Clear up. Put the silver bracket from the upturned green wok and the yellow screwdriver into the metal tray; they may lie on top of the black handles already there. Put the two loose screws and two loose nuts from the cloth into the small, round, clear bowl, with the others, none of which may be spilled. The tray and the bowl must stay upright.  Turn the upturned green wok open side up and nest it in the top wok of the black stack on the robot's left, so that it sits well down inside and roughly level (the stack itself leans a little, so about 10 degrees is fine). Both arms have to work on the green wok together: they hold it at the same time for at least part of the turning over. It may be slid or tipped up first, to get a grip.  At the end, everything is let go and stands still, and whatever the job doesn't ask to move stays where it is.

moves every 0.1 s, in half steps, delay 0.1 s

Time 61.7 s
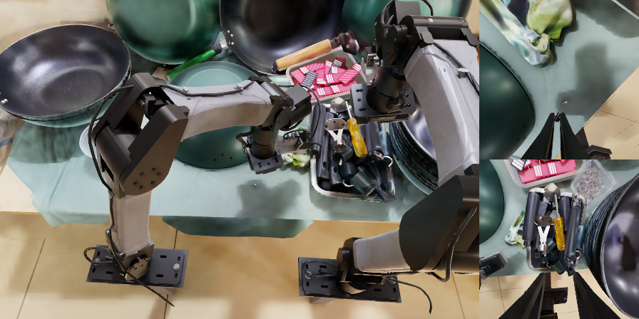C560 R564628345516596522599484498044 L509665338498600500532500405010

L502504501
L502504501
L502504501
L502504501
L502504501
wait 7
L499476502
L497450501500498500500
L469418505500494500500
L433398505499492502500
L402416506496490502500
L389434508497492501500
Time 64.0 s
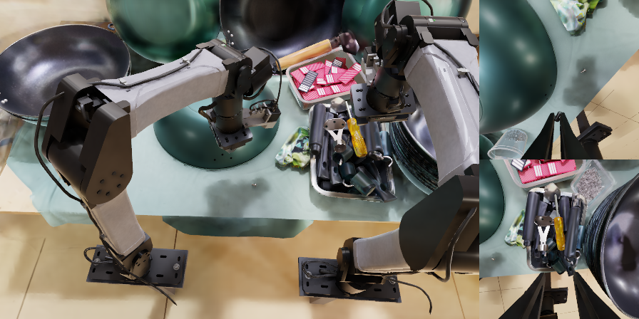C560 R564628345516596522599484498044 L490651344499600500540501408010

L421490501
L423490497500504500500
L420494495499504502500
L404496498497502501500
L423496497
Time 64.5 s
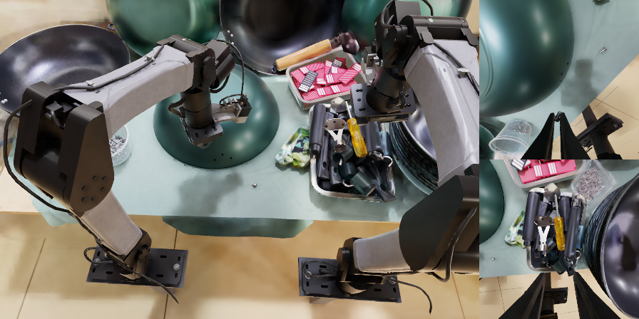C560 R564628345516596522599484498044 L476650347499600500543501410010

L427496495499504502500
L423498493497504501500
L410496496
L425496494
L431496492497506501500
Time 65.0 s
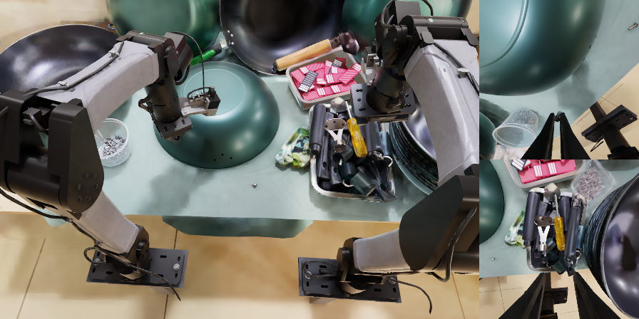C560 R564628345516596522599484498044 L458650351499600500548501412010

L427498490497506501500
L413498494497502501500
L429498491
L435498492
L430498497497506501500
